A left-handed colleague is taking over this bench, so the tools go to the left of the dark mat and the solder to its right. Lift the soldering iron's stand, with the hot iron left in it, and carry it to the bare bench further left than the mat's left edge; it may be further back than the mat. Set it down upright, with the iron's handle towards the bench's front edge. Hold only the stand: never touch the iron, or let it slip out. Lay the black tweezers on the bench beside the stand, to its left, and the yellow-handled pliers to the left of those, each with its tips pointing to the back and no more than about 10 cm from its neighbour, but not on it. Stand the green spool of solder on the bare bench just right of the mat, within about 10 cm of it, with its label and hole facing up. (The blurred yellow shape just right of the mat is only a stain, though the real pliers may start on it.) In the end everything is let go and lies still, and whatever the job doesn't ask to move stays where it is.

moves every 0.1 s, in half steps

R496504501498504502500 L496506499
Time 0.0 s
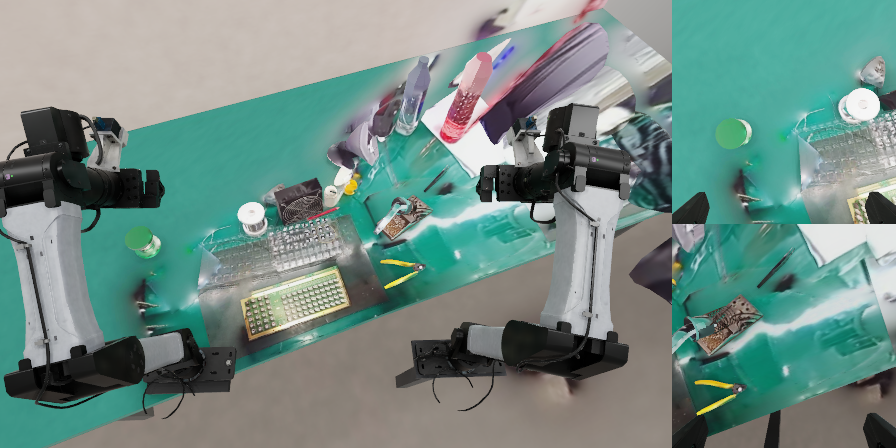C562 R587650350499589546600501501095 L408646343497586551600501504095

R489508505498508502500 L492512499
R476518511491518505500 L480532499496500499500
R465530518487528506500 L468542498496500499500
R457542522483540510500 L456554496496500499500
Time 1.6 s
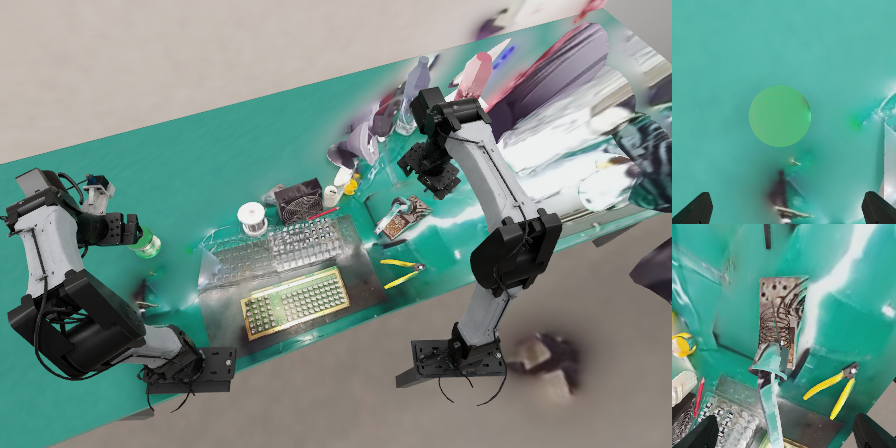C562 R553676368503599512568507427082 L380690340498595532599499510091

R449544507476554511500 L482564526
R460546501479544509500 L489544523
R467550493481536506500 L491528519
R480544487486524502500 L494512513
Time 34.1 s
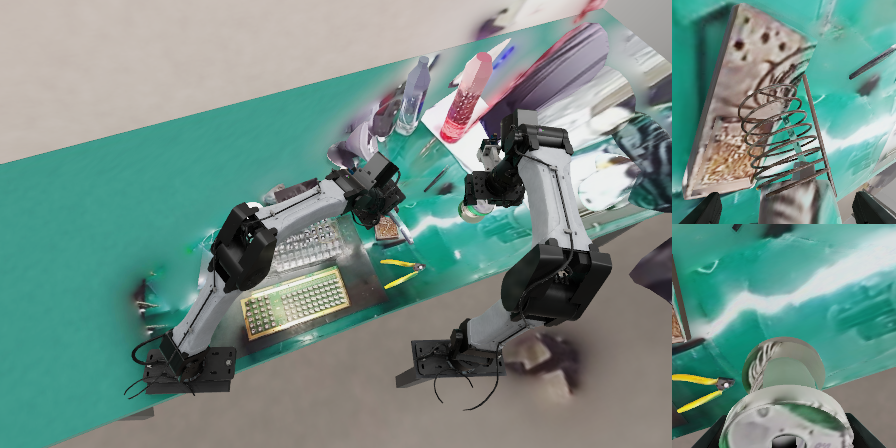C562 R587678358499599514600501499066 L541705369551582528570442543080

L504500503
L504496503
L502492502
L500492502498500500460
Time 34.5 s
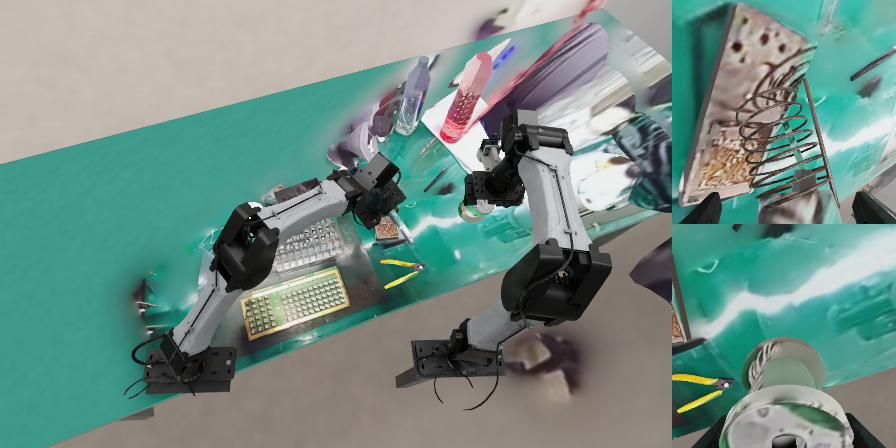C562 R587678358499599514600501499066 L541705369551581528569442543071

L500492500498500500460
L498494500498500500460
L493500495495502503460
L490500497495500503460
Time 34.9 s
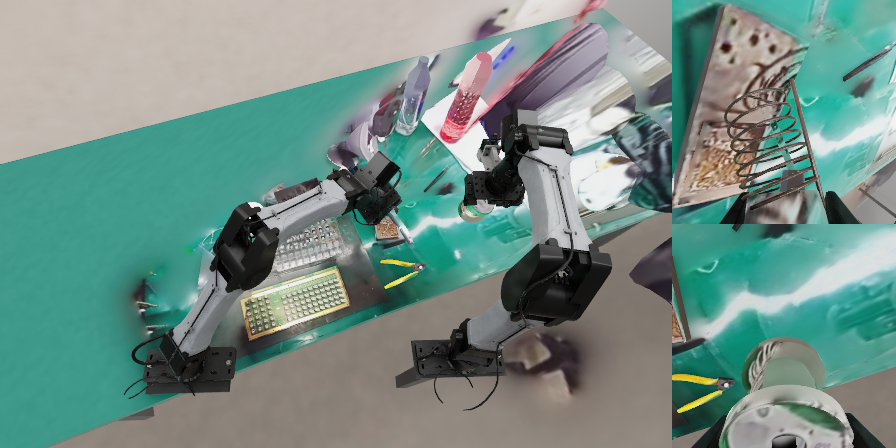C562 R588678358499599514600501499066 L542704370552580529568440542046

L493500495495502503460
L493500495
L493500495
L493500495
L493500495
L493500493
L493500493
L493500495
L493500495
L493500495
L493500493
L493500493
L493500493
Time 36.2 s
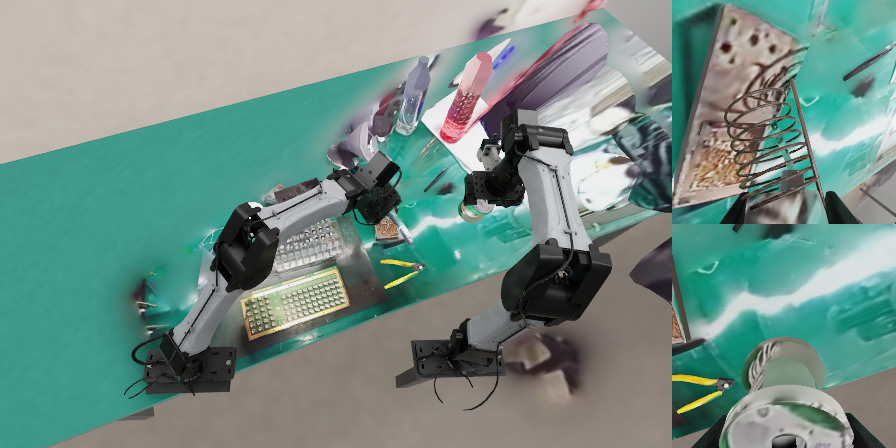C562 R588678358499599514600501499066 L542704370552580529569441542045

L493500493
L493500493
L493500493
L493500493
L495500495
L497500495
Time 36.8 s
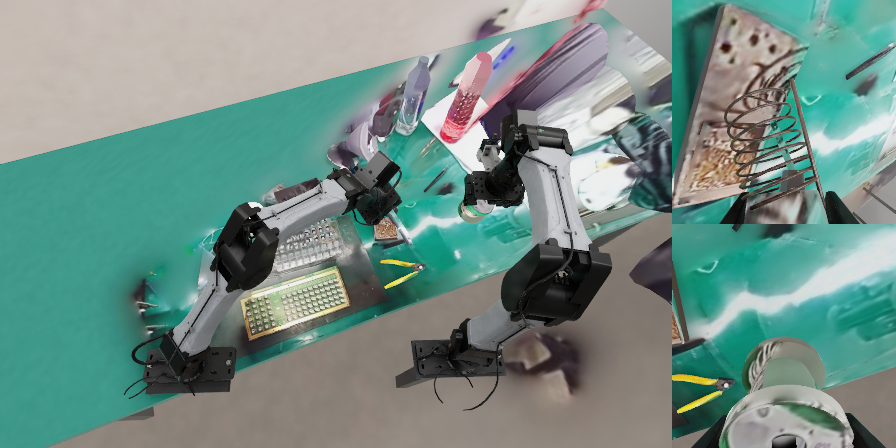C562 R588678358499599514600501499066 L542704369551581528570442541045

L496500497
hold
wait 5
L498498498
L498494498
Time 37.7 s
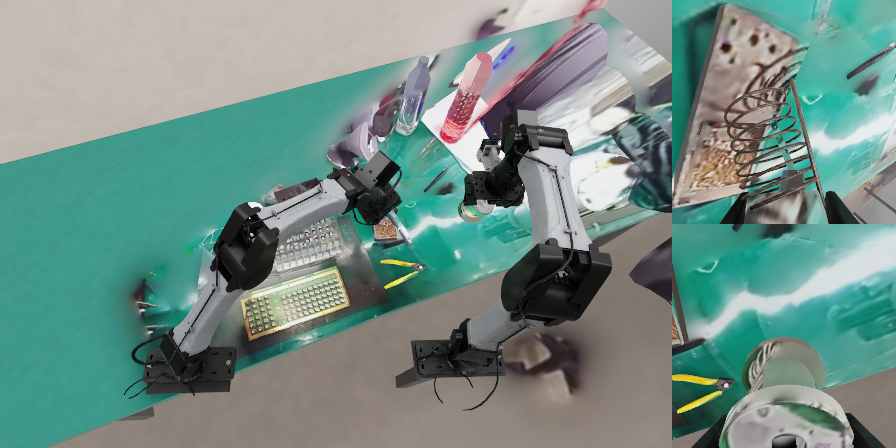C562 R588678358499599514600501499066 L541704369551582527570442541045

L498482498
L500470498
L500448498
L502426500
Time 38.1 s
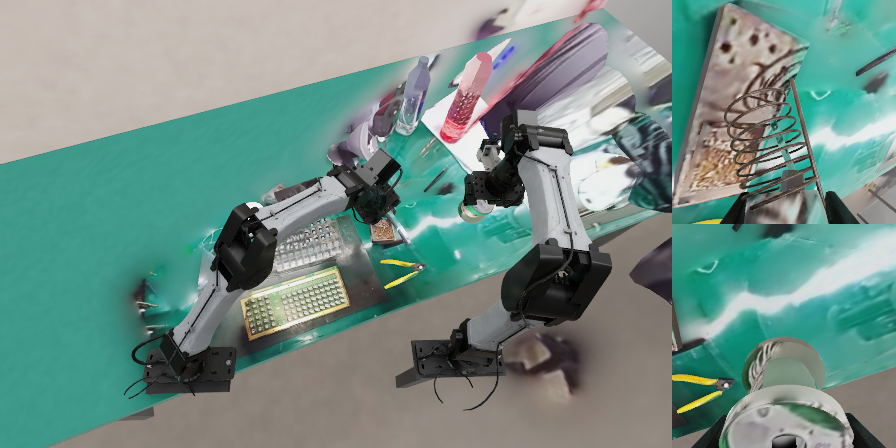C562 R588678358499599514600501499066 L539703367547585524572447544045

L499406496507498493490
L497386492512500487490
L485372478516500484490
L471350462519500482490
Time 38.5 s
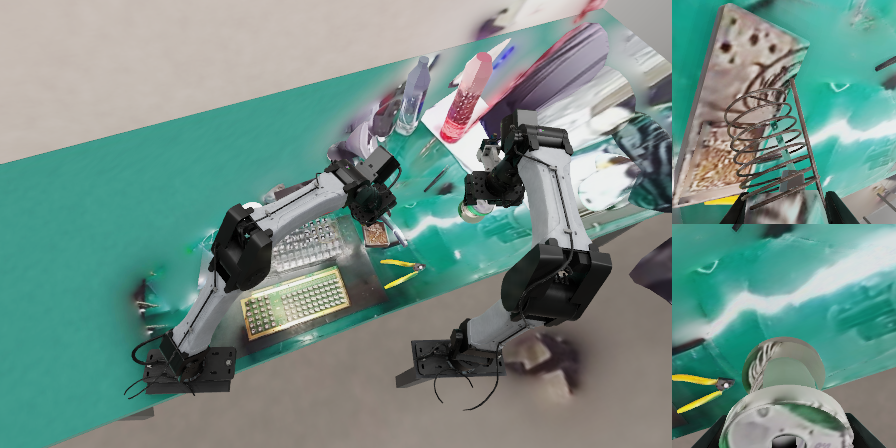C562 R588678358499599514600501499066 L532699361542589518575455549045

L453340445521500479490
L448340438524498475490
L440360437526496475490
L437382441526494475490
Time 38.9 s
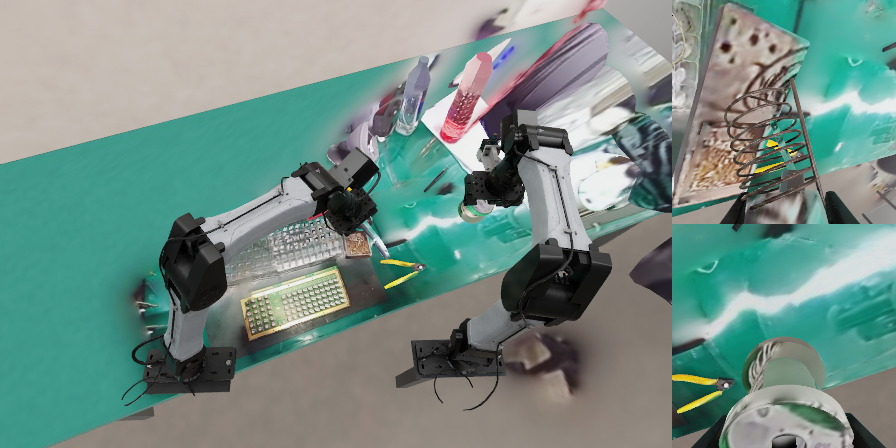C562 R588678358499599514600501499066 L520687348542589518574455550045

L428404454525490477490
L416418464527486477490
L404428475527482477490
L399432482529480478490
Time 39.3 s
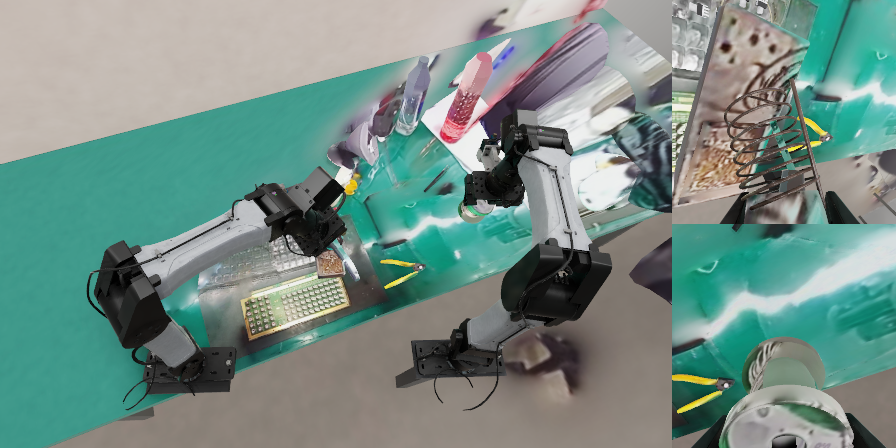C562 R588678358499599514600501499066 L502683335541589520571455554045

L392438491529476478490
L390442493529476480490
R492504503 L390450493529478482490
R481506504 L386458495526480483490
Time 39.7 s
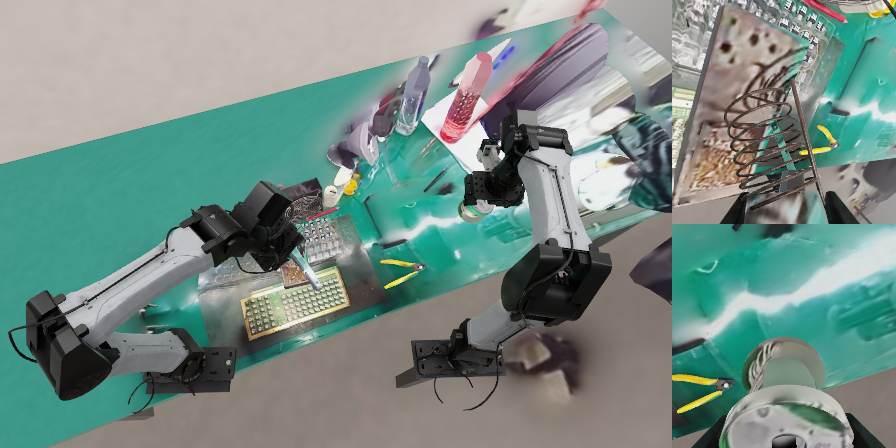C562 R587678358499599514600501499066 L480680329541587528562451561045

R455516506496498499490 L381468502524484487490
R430524509494496499490 L378476506521490491490
R401534513492494501490 L381484516521498493490
R391546515490496501490 L384490521521506493490
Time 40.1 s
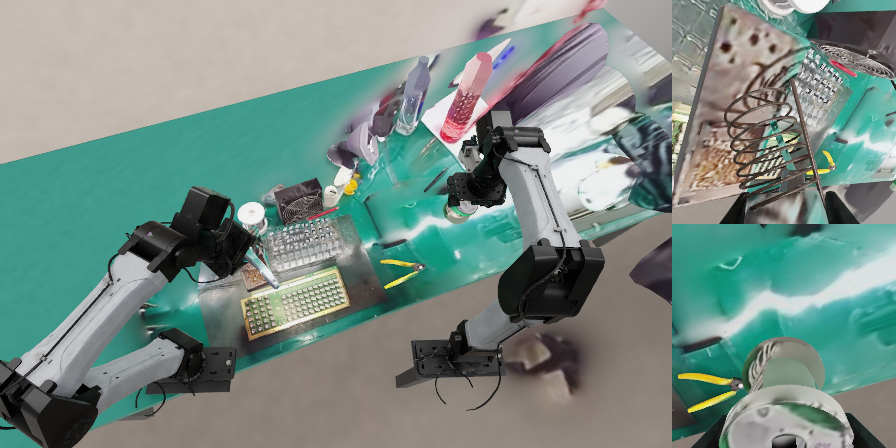C562 R574680359499599512600500505066 L453681329536586536550450570045

R387554517486500500490 L385494529521514493490
R388562519484502500490 L387496533523522495490
R388560519484504498490 L390496536525528495490
R390554519486504498490 L392498538527532498490
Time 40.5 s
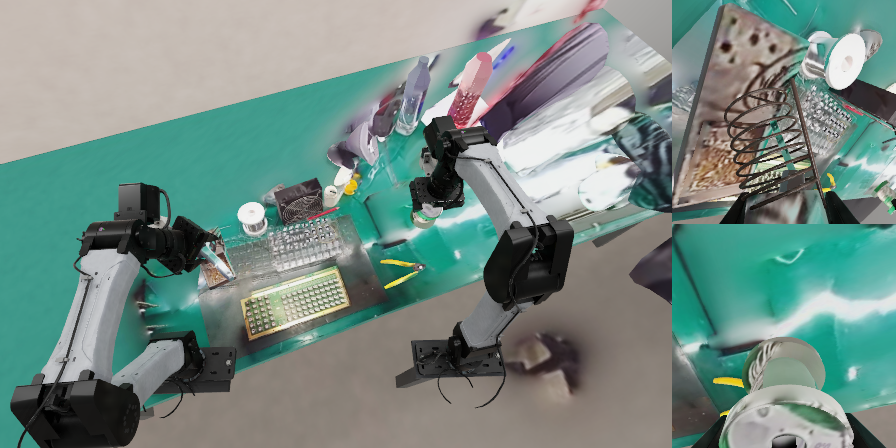C562 R558689360499600504600501509066 L432684331536586535546451574045

R394546522490504499490 L391494542529532498490
R398542524494504499490 L391486548532532500490
R412548520494504499490 L392486550536530503490
R425556514494506499490 L395492544536528503490
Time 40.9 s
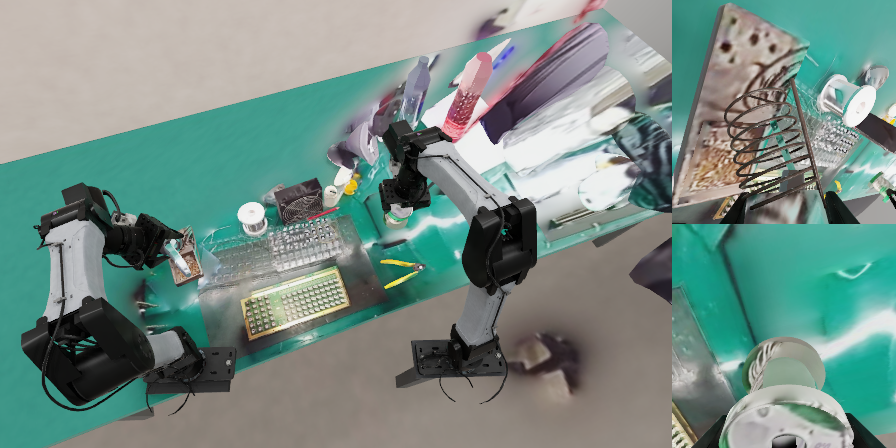C562 R542696363499600502599501511066 L412688335540585534547449572045

R444560509494506499490 L402502535532526504490
R457560506496506499490 L409508530530522504490
R469552504496506499490 L424510526527520506490
R476548497496504499490 L437510522526518503490
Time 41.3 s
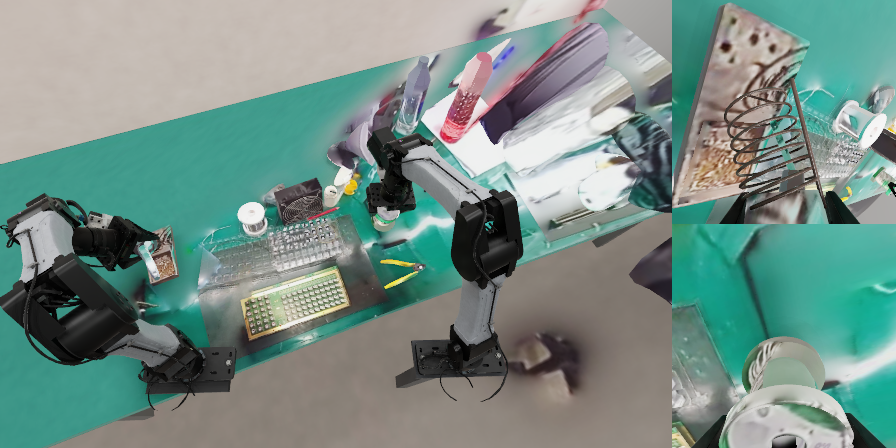C562 R536703365499600503600501509066 L395695336542584534550447569045

R485538492494502497490 L451504522525516505490
R489528490492502497490 L461500523525512505490
R491522491492502497490 L474492525524510505490
R493520491492502497490 L482486526524508505490
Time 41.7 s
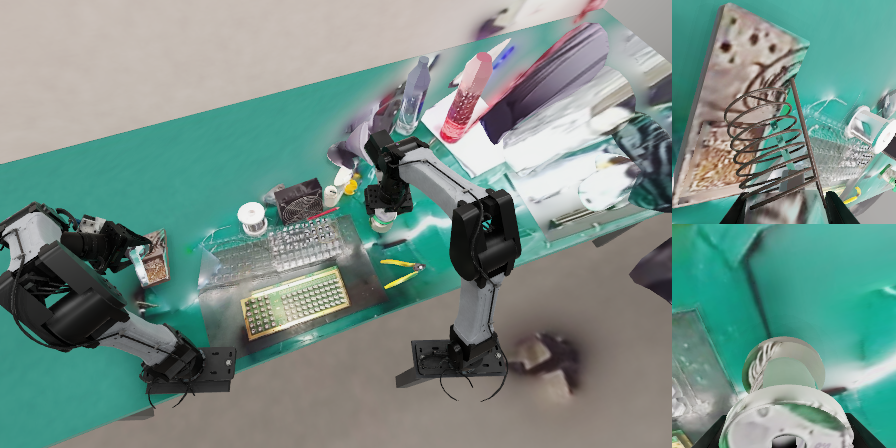C562 R536705365498600503600501509066 L391698335543584534552447567045

R493520489492502497490 L486482526524508505490
R493518489492500497490 L491480525522506505490
R495518489490500497490 L493478525522504503490
R496518487490500497490 L494478527520504503490
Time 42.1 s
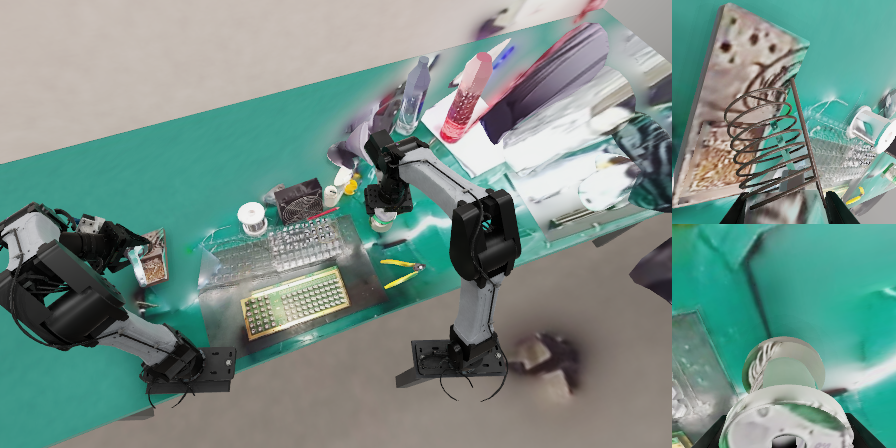C562 R536705365498600503600502509066 L390698335543584534553446566045

R496518487490500497490 L495478525520504503490
R496518487490500497490 L495478525520504503490
R496518487490500497490 L497480526520504503490
R496518487490500497490 L497480524520504503490
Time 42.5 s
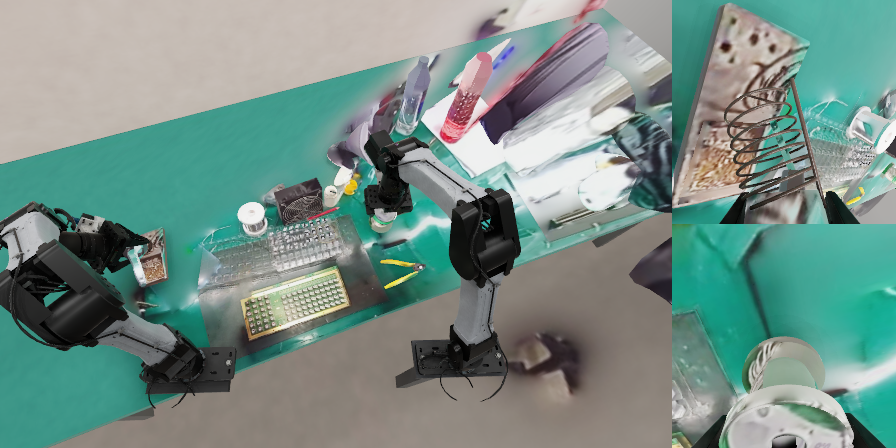C562 R536705365499600502600501509066 L390698335543584534553446565045

R495516489492500497490 L497480524520504503490
R495508491 L497480524520504503490
R497500495 L497480524520504503490
R498496498 L497480524520504501490
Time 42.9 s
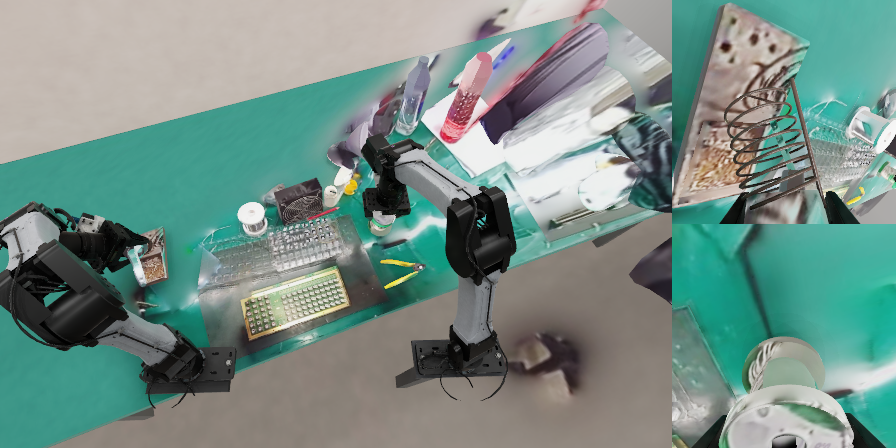C562 R535707364500600500600500509066 L390697336543583535554445564045

R500496498 L497480524518502502490
R500496498 L496482518514502502490
R500496498 L496486514512500502490
R500496498 L496486512510500501490
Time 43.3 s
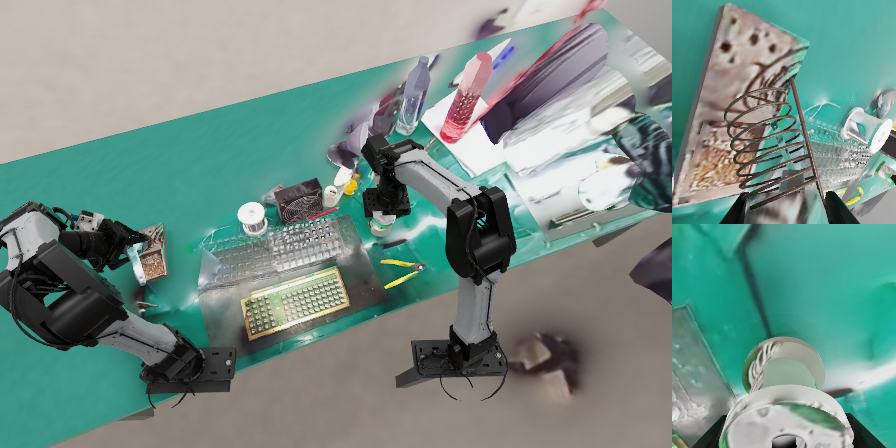C562 R535707364500600500600500509066 L390697337543582537554444562045

R498496500 L498488512510500501490
R498496500 L498488512510500501490
R500496500 L498488512510500501490
R500496500 L499488510508500501490
R500496500 L499488510508500501490
L499488510508500501490
R500496500 L499488510508500501490
R500496500 L499488510508500501490
R500496500 L499488510508500501490
L499488510508500501490
R500496502 L497490508508500503490
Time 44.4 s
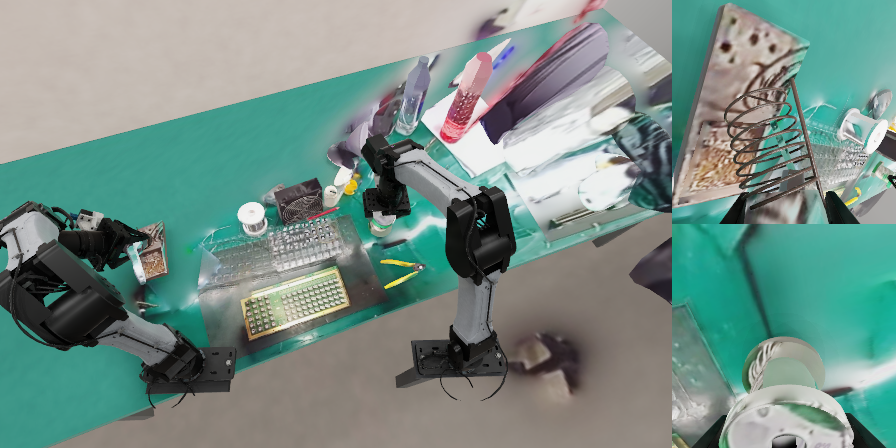C562 R535707364500600499600500509066 L390696338543581539554442561045

L497492506506502503490
R500496502 L499492504
R498496502 L500492502
R498496502 L500494502
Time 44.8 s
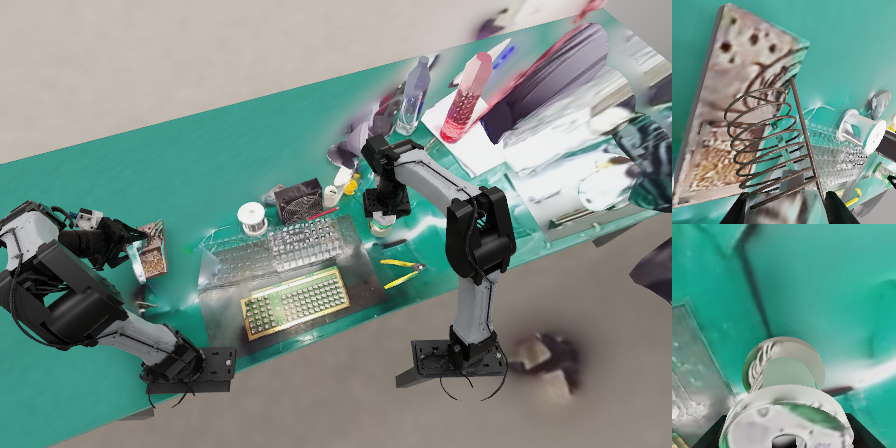C562 R535707364500600499600500509066 L389696338543581540554442560045

R500496502 L500494502
R500496502 L500494502
R500500502 L500498502
R500504502 L500502502
R500514502 L500514502
R498526502 L500526500
R500534502 L502538498
R500540500 L507548495
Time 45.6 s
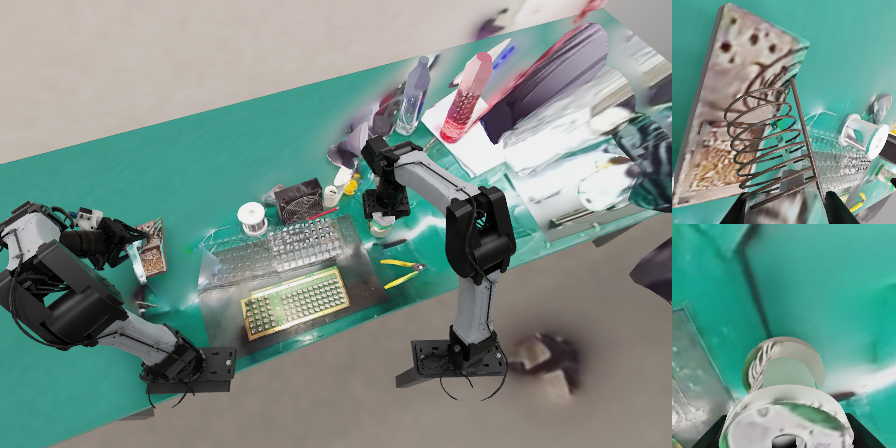C562 R535709364500600500600500509066 L389698339541581541556442559045

R500536500 L507546493
R500532500 L505542495
R500526500 L505536497
R500524498 L505530495
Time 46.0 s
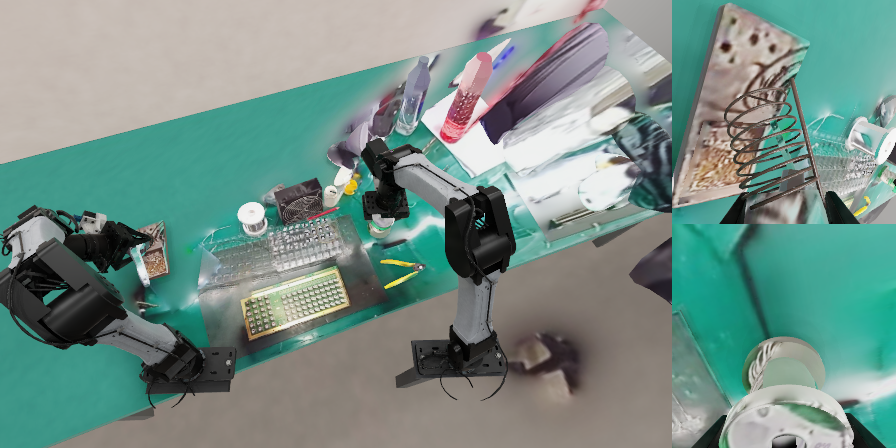C562 R535711364499600501600501509066 L388701339541581542556442559045

R500522498 L507526495
R503522496 L509522493497500495490
R503522496496500497523 L509522491497500495534
R503522496496500497523 L509522491495500493534
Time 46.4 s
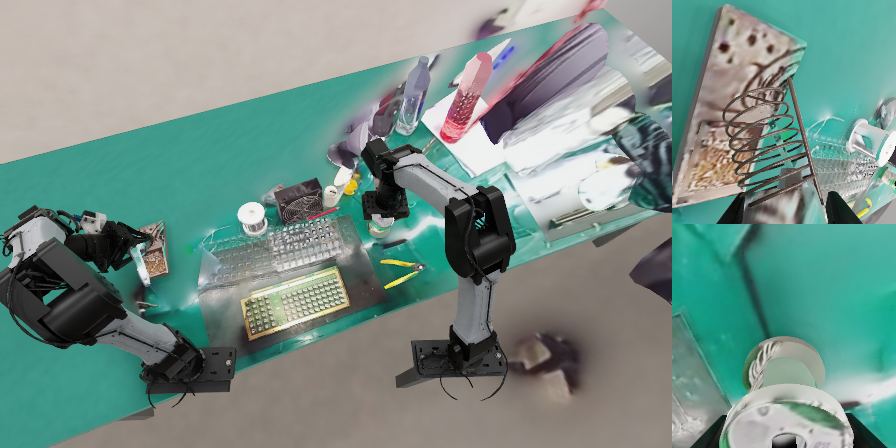C562 R535711364499600501600501509077 L388701340541580543556440558062

R503520494496500499521 L512522489495500493530
R503520494 L508526485490500497500
R503520494 L504530482488500498500
R503520496 L505530480488500500500
R503520496 L505530480488500498500
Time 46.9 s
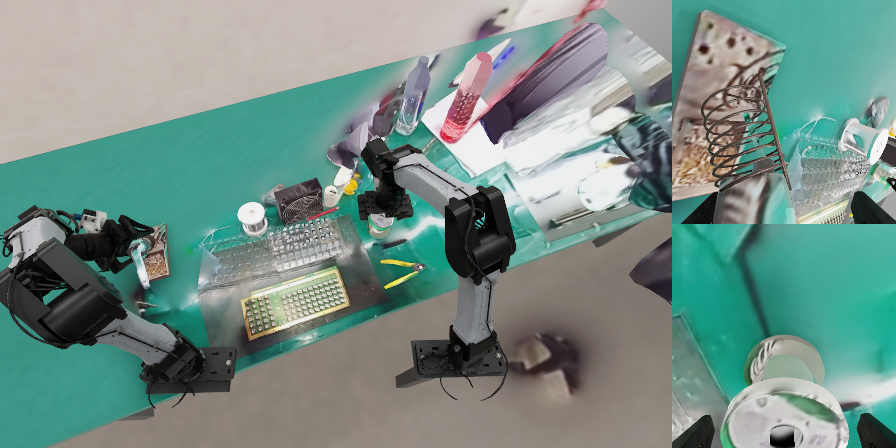C562 R535711365499600502600501509087 L389700341542579545555438556078

R503512494 L501524478488500498500
R503502494 L499518476488500498500
R506478497 L490502468488500502500
R508454499496502497500 L485486464487502504500
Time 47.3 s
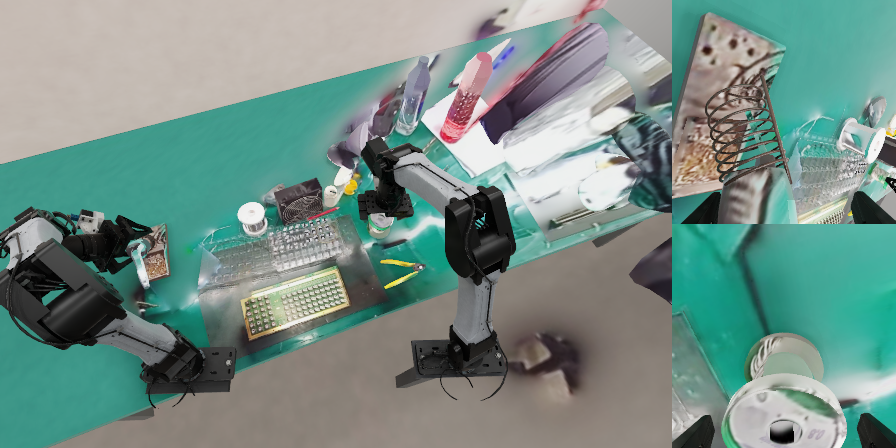C562 R535709365499600501600501509087 L388699340542578546555438556078

R528442518500512498495 L477468461488508516500
R550444531501522496495 L477458459486514526500
R587468556503538494486 L479452461486522543500
R616490580505552493489 L479452463485526552500
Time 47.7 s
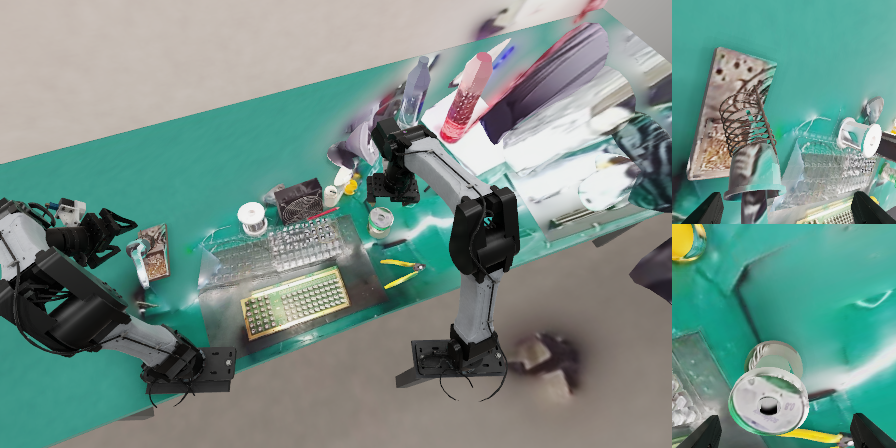C562 R540699372498600506600503497076 L383688339533581548566444550078

R632514597507560491483 L479460463484528558500
R637534605506564489489 L476466467483528562500
R637542607506564489483 L497478475482530560500
R634540613510564489488 L514486484484532558500
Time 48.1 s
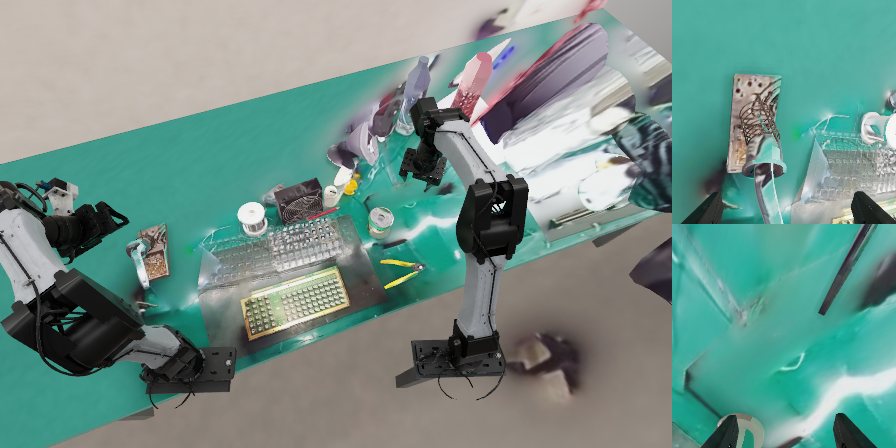C562 R561700390502599512594502465056 L383677338516587546586464537078

R627542602510560489485 L557502500483534552500
R619546591508558489491 L585516512485534548500
R590566563503544490492 L610536519484534542500
R567582541499534492500 L614544524484528540500
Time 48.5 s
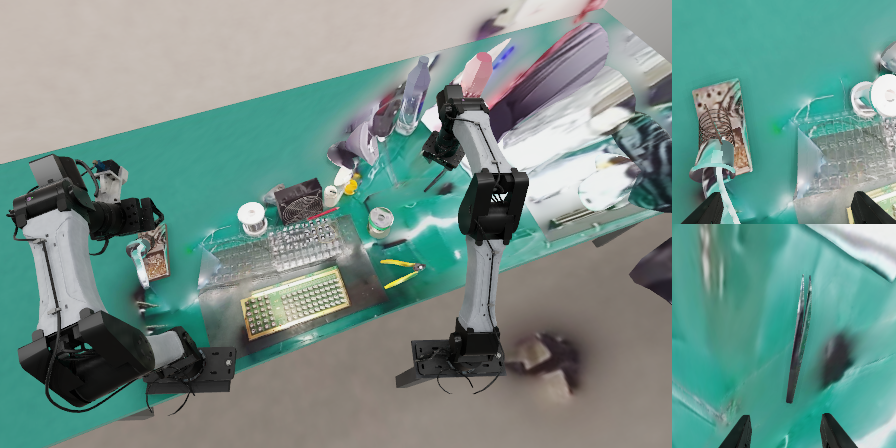C562 R577705405509598517581503442042 L403674342512590543598482510078

R540588516495520493500 L610548525489526537500
R525586511497512494500 L610548525493524535500
R517570506499506494500 L611552517496524530500
R518558502497506495500 L615552514499526524500
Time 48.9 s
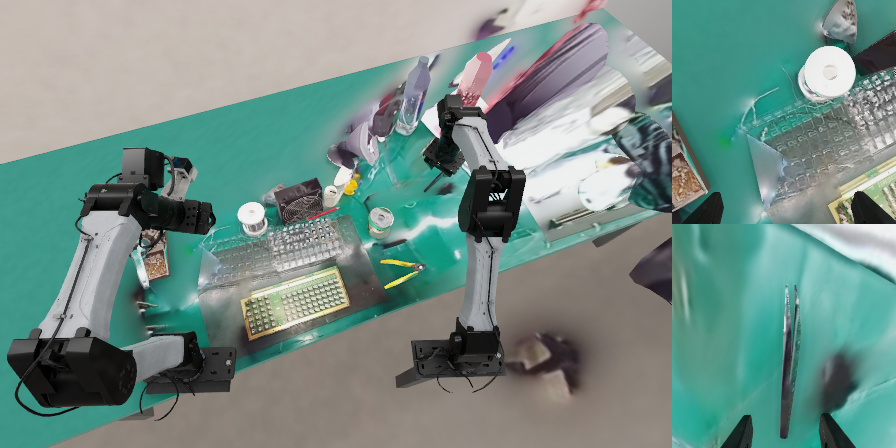C562 R580713406510598516578502437042 L430678345515591538598491483078

R516544502497504495500 L618554510501528520500
R516538502497504495500 L623556513502530518500
R514538500497502495500 L627562515502532518500
R514538498495504495500 L631564518502534516500
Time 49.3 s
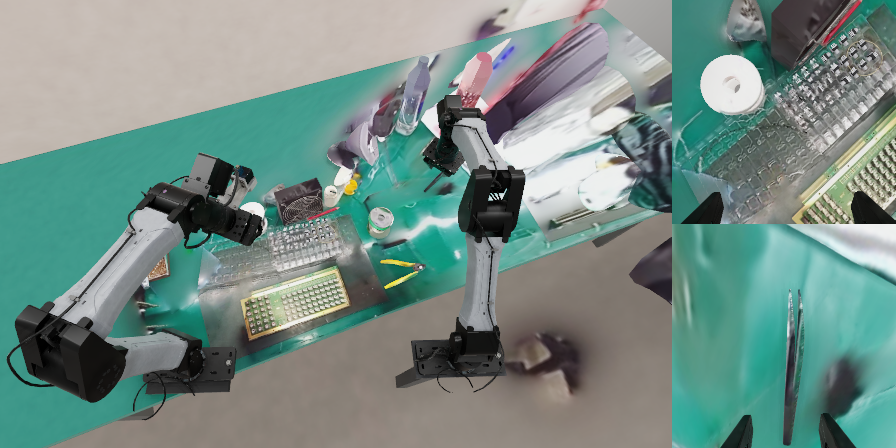C562 R580713407510598517578503437042 L456683343524592531590492456078

R515538496495502495500 L633560520506534515500
R515538494493502495500 L636550524510536514500
R515538494493502495500 L642540525515536510500
R513538494493502495500 L644536524515536508500
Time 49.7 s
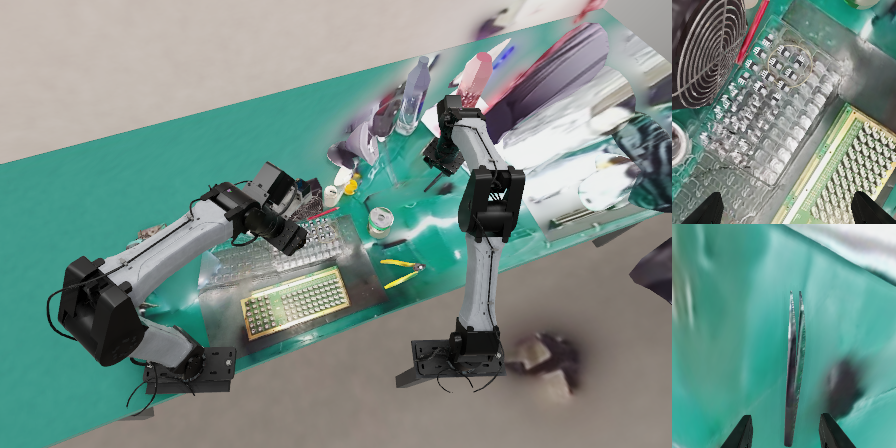C562 R580713407510598517578503437042 L481690341530593523575492434078

R513538494493502495500 L642540513515536510500
R515538494493502495500 L639544505515538510500
R515538492493502495500 L639548499515538510500
R515538492493502495500 L638548494513538510500
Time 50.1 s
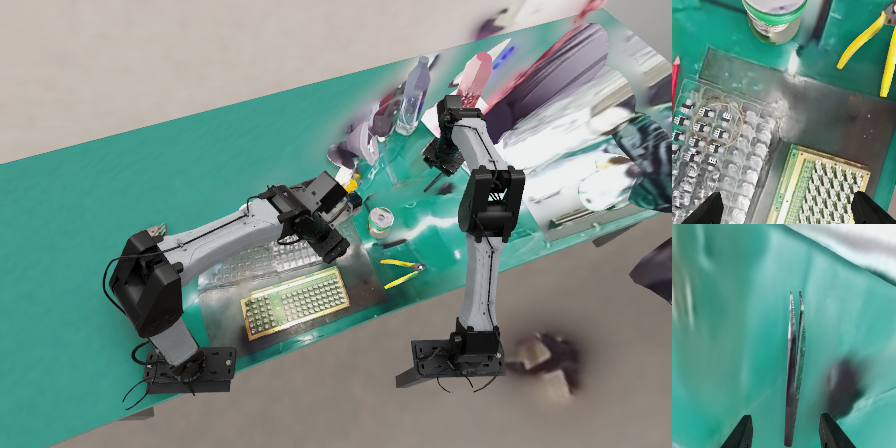C562 R580713407510598517578503437042 L506694339535592517557493418078

R515538494493502495500 L642550493513538508505
R515538494493502495500 L642552491511540508505
R515538494493502495500 L641556487511542508500
R515538494493502495500 L637558484511542510500
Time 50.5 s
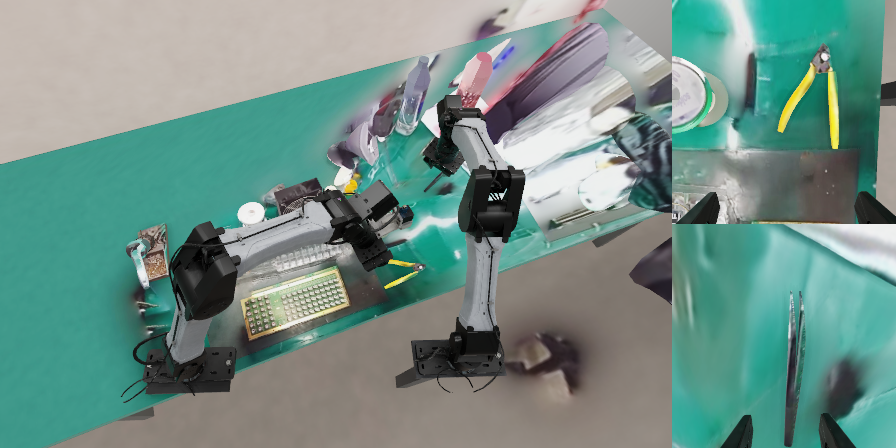C562 R580713407510598517578503437042 L533697336542590510535494407082

R515538494493502495500 L621568482508538513500
R511534493495502495500 L608576480508536515500
R511522493497502495500 L569592485508526517500
R508510497 L538604489506518519500
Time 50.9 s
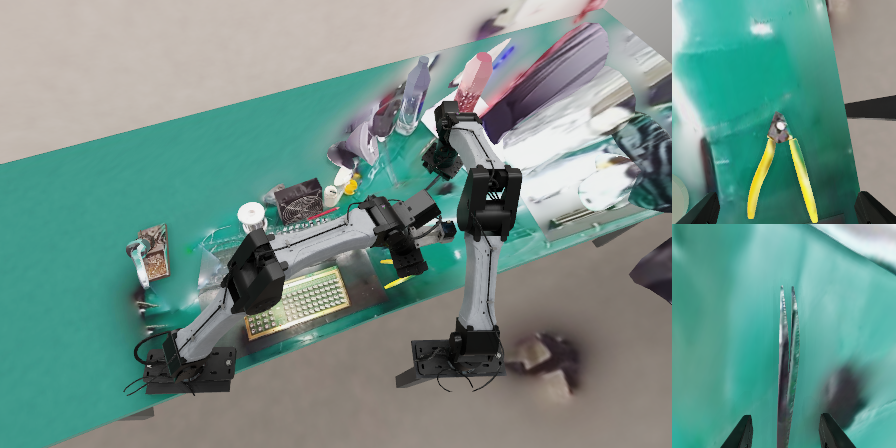C562 R580718406512598514577500437042 L553702332545589503516495401082

R506500501 L505606495506508519500
R506500501 L495600505506502517500
R504500499 L493580509508498513500
R504500499 L492574511509498511500
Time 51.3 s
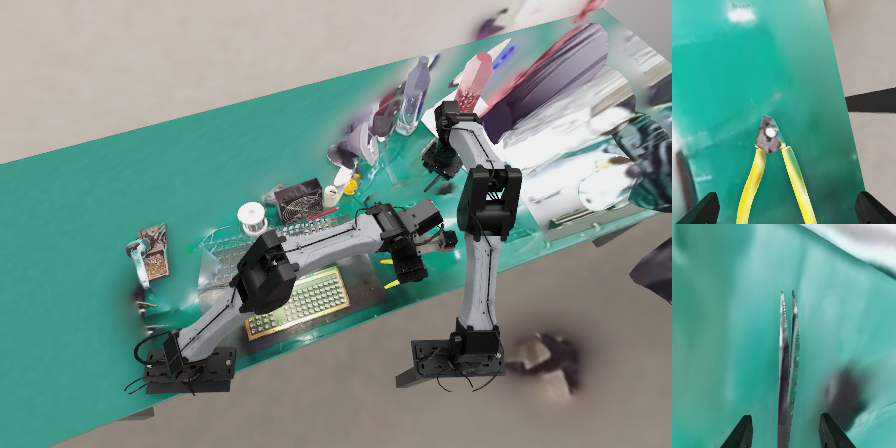C562 R581718407512598515577500437042 L554708331543590501512495401082

R504500499 L491570509508496513500
R504500499 L489566509508496513500
R504500499 L489564509508496513500
R504500499 L489562509508496513500
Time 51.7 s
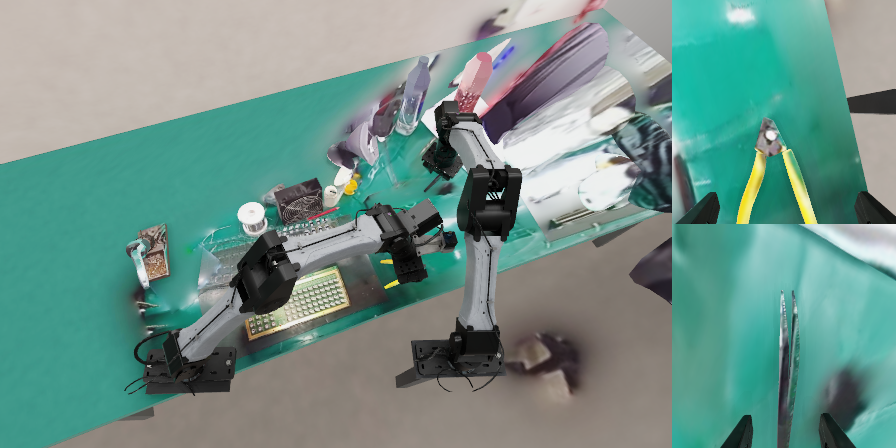C562 R581718407512598515577500437042 L555709331543590501512495401082

R504500499 L487562508508496513500
R504500499 L487562508508496513500
L487562508508496515500
L489558509508496513500
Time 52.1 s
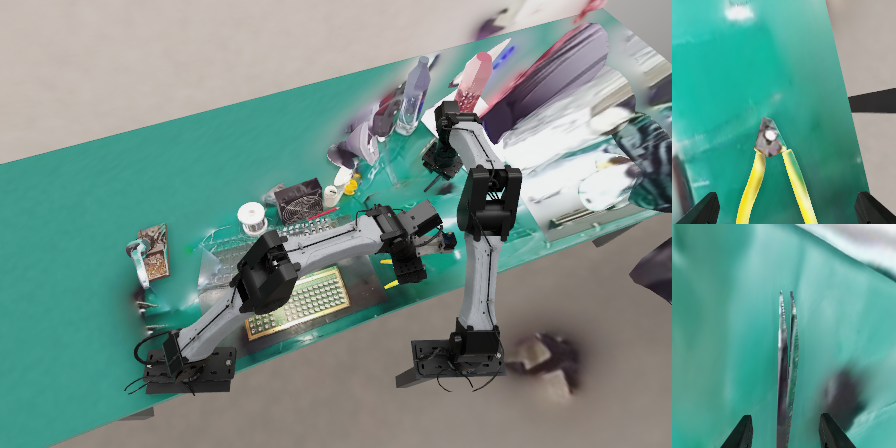C562 R581718406512598515577500436042 L554710331543590501511495401082

L489556509508494513500
L489556509506494513500
L489556509508494513500
L489556509508494513500
L489556509508494513500
L489556509508494513500
L489556509508494513500
L487552508506494513500
L489540509507496511500
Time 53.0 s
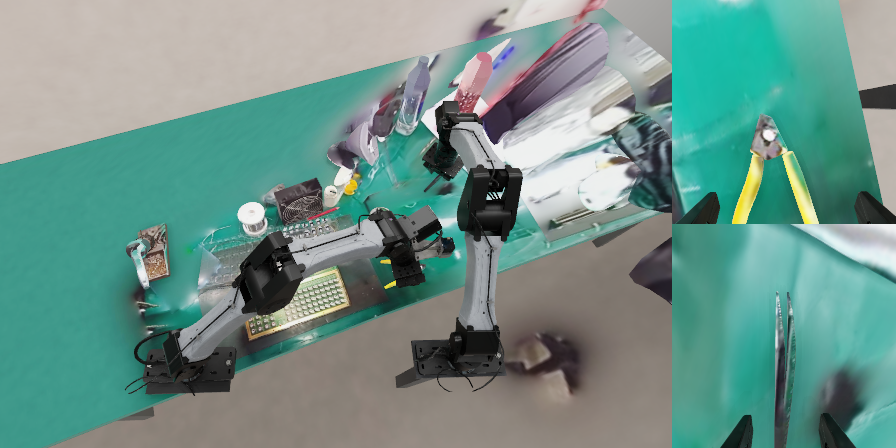C562 R581718406513598514577500436042 L554715330540592502512497401082

L492520511505496507500
L496502512506496503500
L497500510506496503500
L499500510504496501500
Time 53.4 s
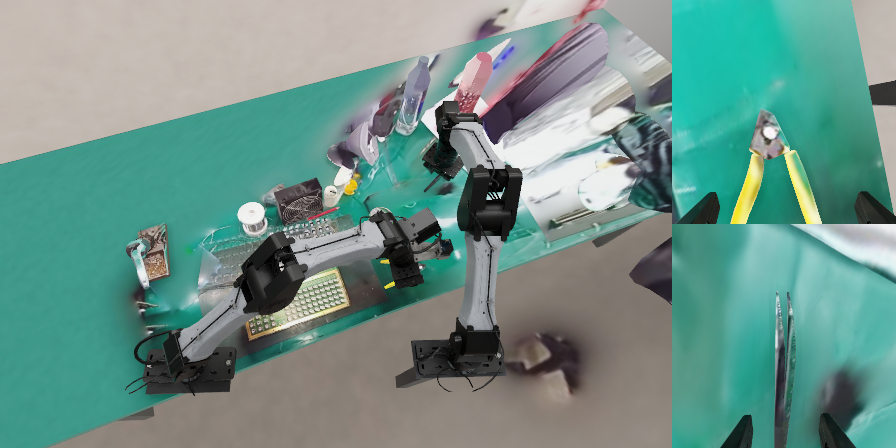C562 R581718406513598514577500436042 L553717331538592502512497401082

L499500510
L499500508
L497500508
L495500507
L495502507
R500502502 L495504507
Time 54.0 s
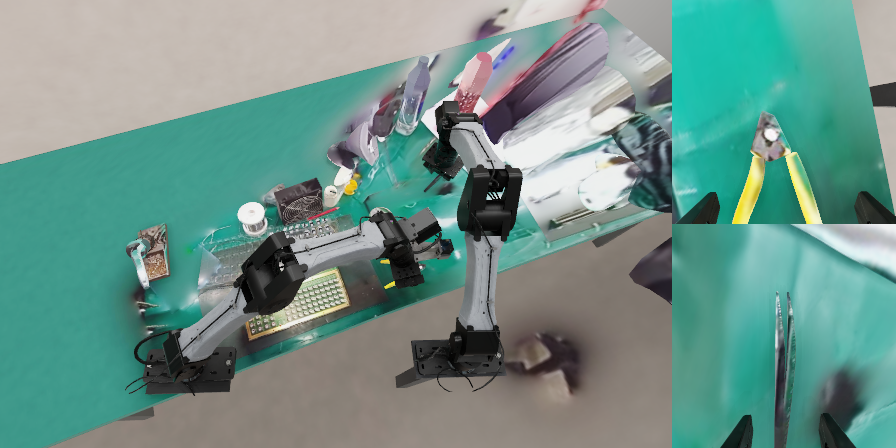C562 R581718406513598514577500436042 L553717331539592503512498401082

R501506504 L495508509
R503510506500502500500 L495512509
R503516508 L495516509
R505518511 L494518511
